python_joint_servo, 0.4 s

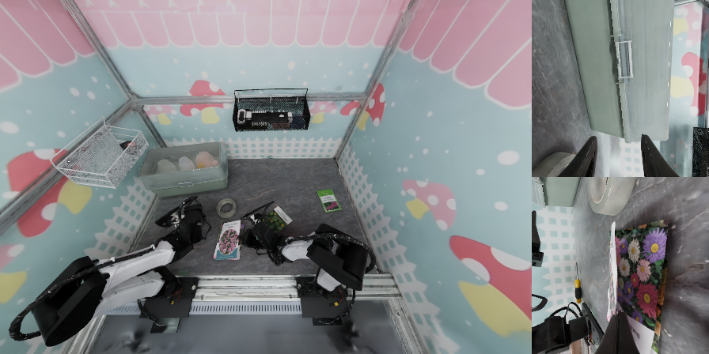R joints 57 93 26 36 -12 74, 186 41 56, 29 81 -50, -1 -52 -85, 0. L joints -35 68 17 30 -51 -99, 315 251 141, 92 32 -24, 27 -5 96, 40. Camera -53 -77 797, 62 0 -78, -1 -100 0
right.servo_j([1.003, 1.620, 0.457, 0.635, -0.204, 1.287])
right.gripper.move(0.000)
left.servo_j([-0.604, 1.193, 0.303, 0.519, -0.889, -1.725])
left.gripper.move(0.040)

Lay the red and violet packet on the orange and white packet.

right.servo_j([1.010, 1.661, 0.516, 0.570, -0.184, 1.268])
right.gripper.move(0.020)
left.servo_j([-0.604, 1.192, 0.303, 0.519, -0.889, -1.725])
left.gripper.move(0.041)
